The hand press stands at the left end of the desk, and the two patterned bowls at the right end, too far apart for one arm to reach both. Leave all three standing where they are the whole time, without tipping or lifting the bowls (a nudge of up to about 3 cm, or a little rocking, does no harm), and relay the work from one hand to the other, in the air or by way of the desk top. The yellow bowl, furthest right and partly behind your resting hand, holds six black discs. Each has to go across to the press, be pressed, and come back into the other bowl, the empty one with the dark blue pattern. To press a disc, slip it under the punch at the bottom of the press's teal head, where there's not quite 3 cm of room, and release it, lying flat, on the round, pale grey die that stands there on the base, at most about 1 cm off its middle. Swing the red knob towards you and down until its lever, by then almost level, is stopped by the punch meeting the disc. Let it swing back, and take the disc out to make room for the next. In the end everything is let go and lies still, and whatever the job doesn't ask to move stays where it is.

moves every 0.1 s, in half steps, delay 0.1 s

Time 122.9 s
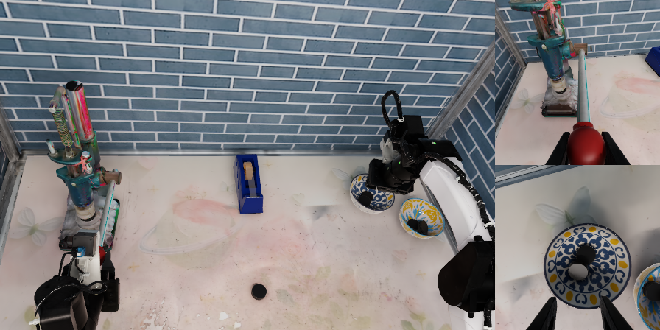C550 R611697406503594535599501490044 L458676337495537593600502504032

R500510500 L498522498492500499490
R500510500 L500522498492500499490
R500508500 L500522498492500499490
L498524498492500499490
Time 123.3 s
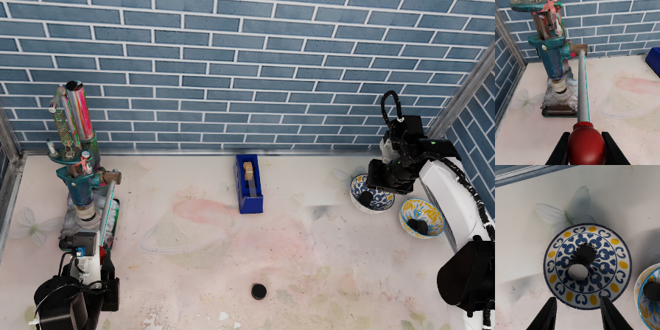C550 R611698406503594534599501490044 L458676337495537593600502504032

L498524498492500499490
R500496500 L498524498492500499490
R500496500 L500524498492500499490
R500496500 L500524498492500499523
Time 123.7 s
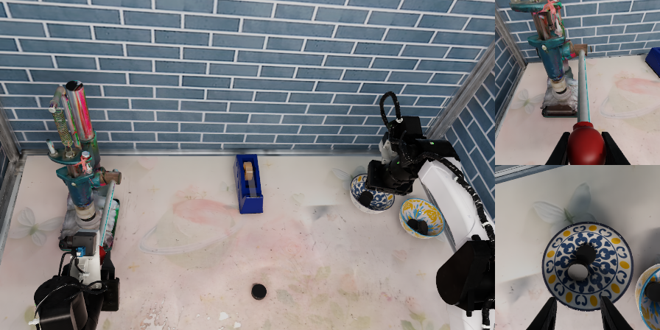C550 R611699406503594534599501490044 L458676337495537593600502504032

L500524498492500499523
L498524498492500499516
L498514496
L500506496
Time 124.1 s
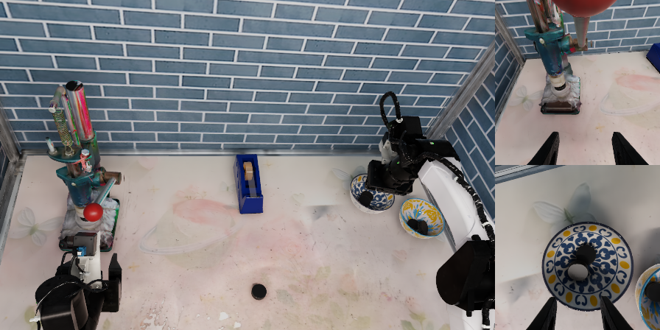C550 R611699406503594534599501490044 L458678337496540592600502504053

L500504498
R506496497504510502500
R513494493504520502500
R523488489504538504500
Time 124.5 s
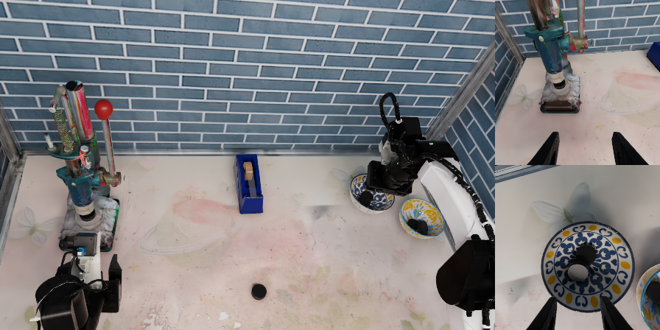C550 R611702405503595532599501487044 L458678337496540592600501504053

R533466490509554505500
R546458485511572505500
R557458479511582505500
R565462477511590507500
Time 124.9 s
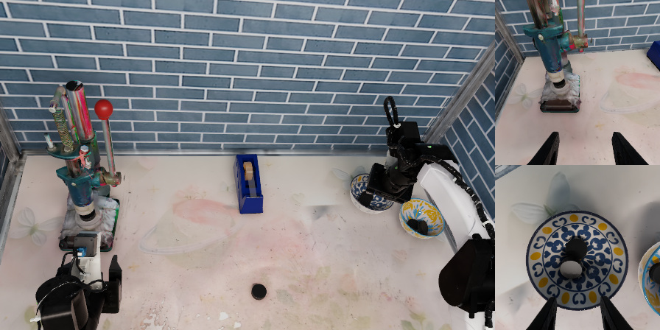C550 R614701404509595531591505460044 L458679337496540591600501504053

R568470472509594507500
R568478466507596509500
R567484462505594509500
R565484459505594509500
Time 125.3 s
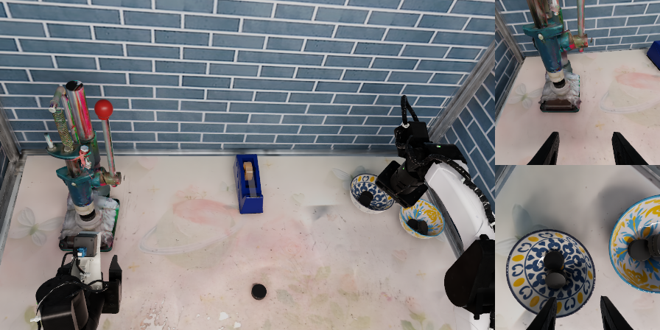C550 R622700401517594528565511425044 L458679337496540591600501504053

R565484459505596507500
R565484459505596507500
R565486461507596507500
R565492463505594507500
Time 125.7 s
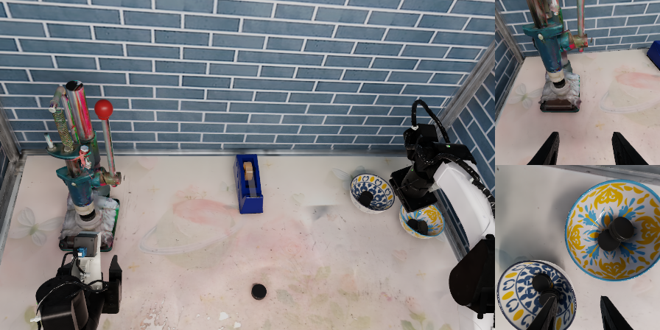C550 R630699397522595522525517405044 L458679337496540591600502504053

R563500459503594506500
R563514465498582504500
R560534467490570503500
R554550472484546500500
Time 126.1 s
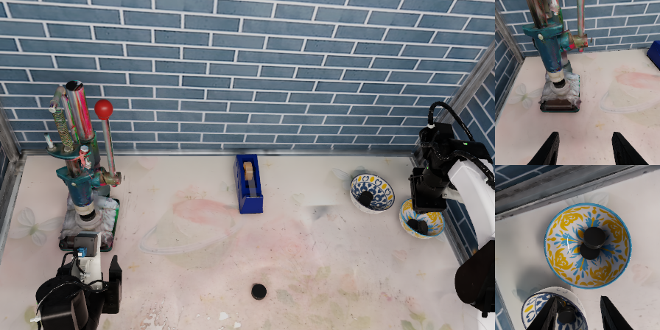C550 R638698395524596517483522404044 L458679337496540591600502504053

R543554473480528498500
R529538475482514496500
R516518482486506496500
R512508483489504495500
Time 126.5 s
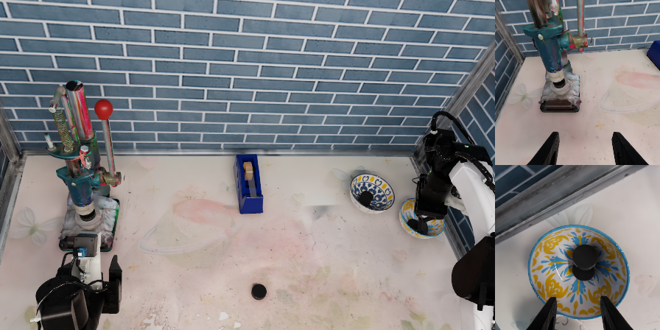C550 R642704394524597510473517405044 L458679337496540591600502504053

R510506483491502495500
R510510481489502495500
R511514479489502495500
R510512481489502495500
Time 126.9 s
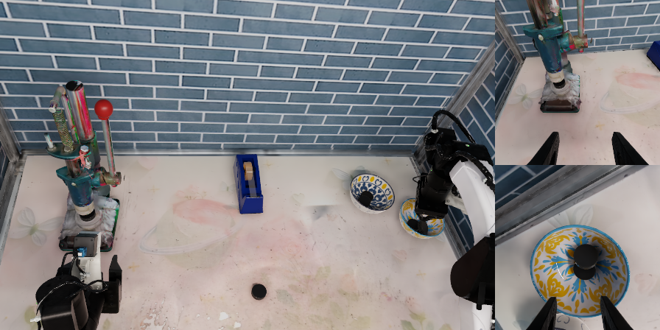C550 R642704393525596509472516405044 L458679337496540591600502504053

R510510487493500495500
R507510491494500497500
R504504496
R504502498
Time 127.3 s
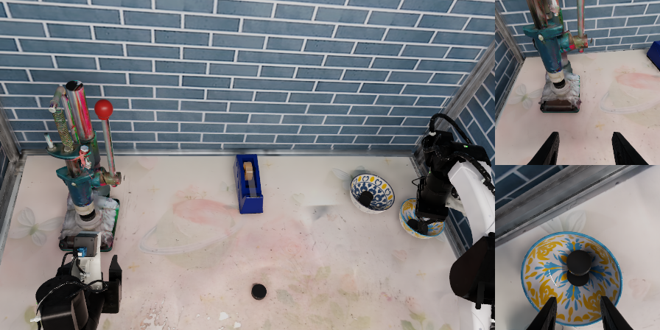C550 R643705392526596506472514405044 L458679337496540591600502504054

hold
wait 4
L498500502
L495502511502498500500
L489506523
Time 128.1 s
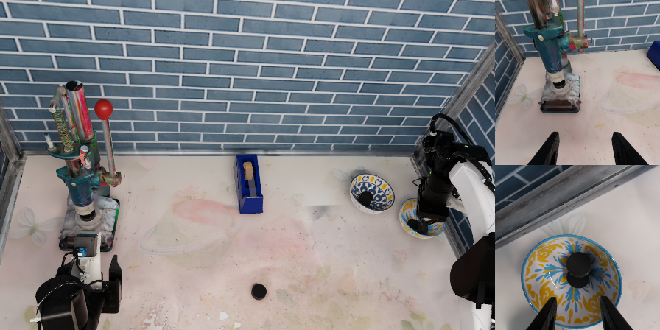C550 R644705392527596506472514405044 L458678337496540592600502504054

L481514538504496500500
L474522551506494499500
L466520563512492499500
L460516570516492500500
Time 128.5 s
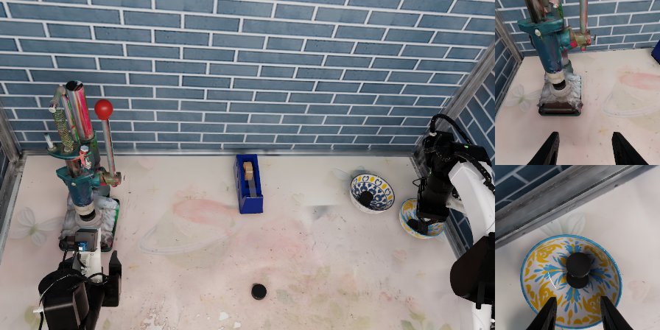C550 R644705392527596506472513405044 L456684343495540591600502504054

L457514573520490500500
L455512575524490501500
L455508575528490501500
L455510571528490501500
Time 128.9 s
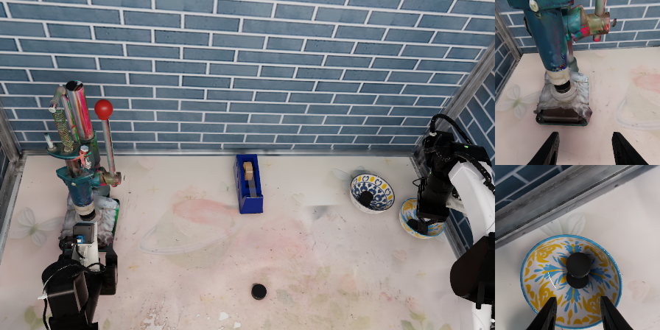C550 R644705392527596506472513405044 L451694352493538592600501507054

L456514563528488501500
L461516556528490501500
L462518546526490501500
L466514536524490501500
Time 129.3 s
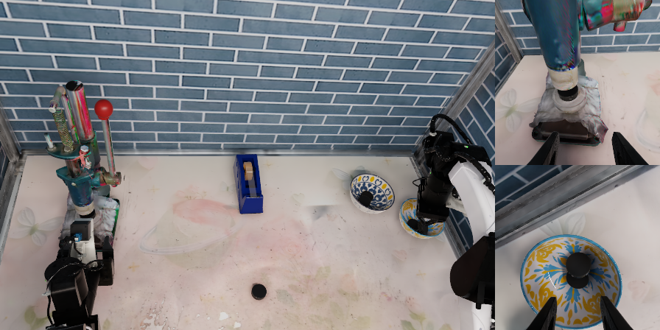C550 R644705392527596506472513405044 L446703358490531594599501510054

L468508530522490501500
L475504525520490500500
L480500520516492500500
L482496514512494499500
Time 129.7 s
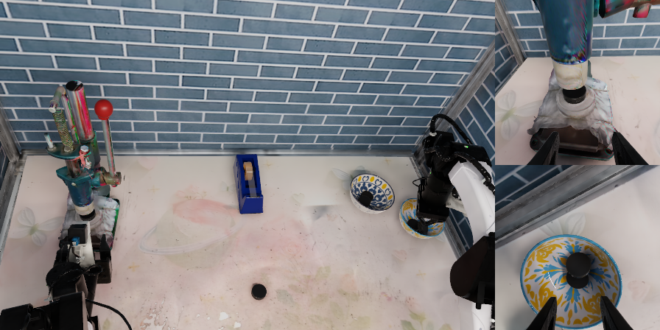C550 R644705392527596506472513405044 L444706361488525596599501512054

L485492510508494499500
L487496509504494496500
L489502507502494496500
L489504507500494496500
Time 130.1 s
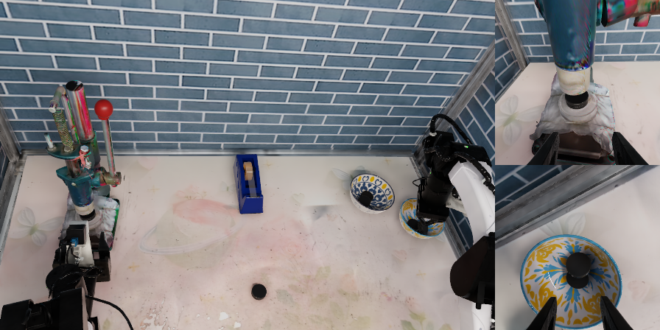C550 R644705392527596506472513405044 L443704361487521597599501513054

L491506505
L494508503
L496508500
L498506500
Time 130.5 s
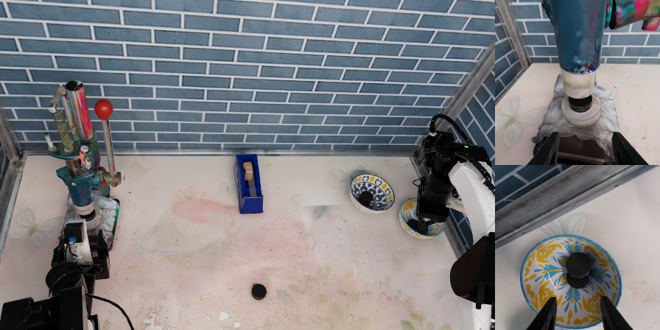C550 R644705392527596506472513405044 L442705362485521597599499515054

L500504500
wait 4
L502504500
L502504500
hold
hold
hold
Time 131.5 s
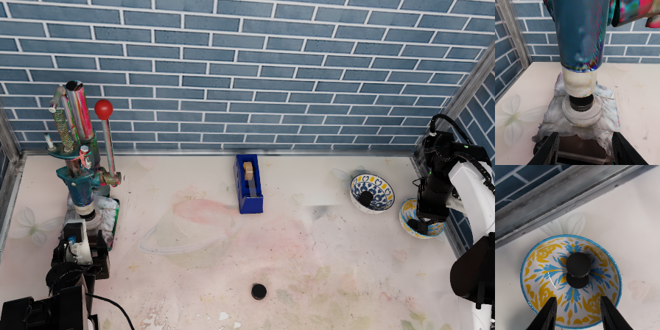C550 R644705392527596506472513405044 L442705362485521597599499516054

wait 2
R504514500 L496500514
R510528501 L493500529
R516536502 L489502543
R519522508 L489504543
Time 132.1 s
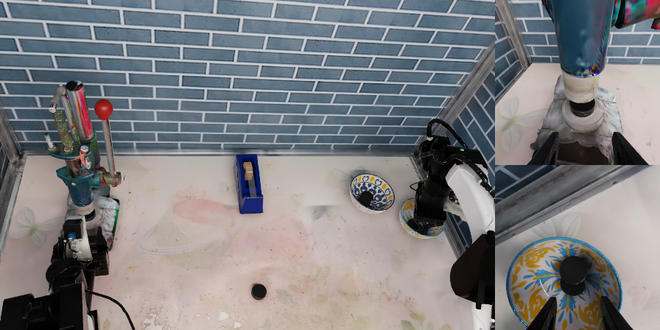C550 R644711390526597502472509404044 L440705366485520597599499516054

R516506514508500499500 L494508532
R512500516508500499500 L497510524
R508498515508500499500 L498510520
R507504511506498499500 L498508520
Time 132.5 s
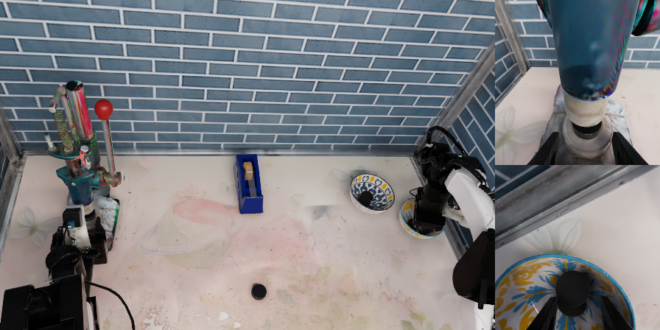C550 R646714391526596503472511405044 L439705371484521597599499516054

R507506505 L498506516
R507506505 L501504512
R509500507 L501504512
R509500507 L502506514
